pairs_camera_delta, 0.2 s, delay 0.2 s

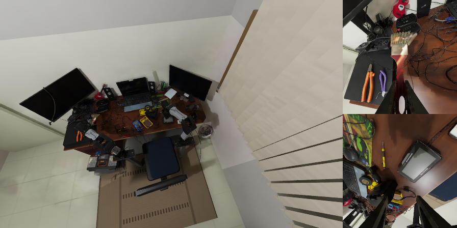R -65 13 1280, -23 26 94, 53 84 -11, 58. L -769 113 1184, -34 -24 91, 94 -3 35, 19. Camera 1239, -1 -51 -86

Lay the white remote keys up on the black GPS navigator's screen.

R: position x=+50 y=+20 z=+13 rotation rx=-3.1 ry=+4.4 rz=+8.9 grip=+1 | L: position x=-62 y=+21 z=-5 rotation rx=+1.0 ry=+3.4 rz=-5.9 grip=-19
